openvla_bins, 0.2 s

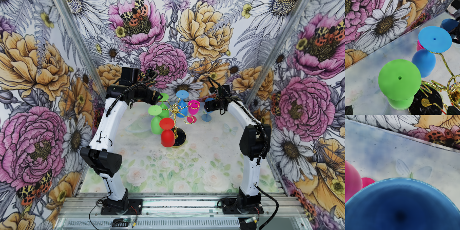R 258 -63 988, -21 2 98, 95 -24 21, 80. L -97 -111 758, 51 -9 86, 78 47 -42, 93. Camera 878, 0 -65 -76

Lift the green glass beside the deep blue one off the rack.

128 128 128 128 128 128 107 127 124 127 130 128 129 255
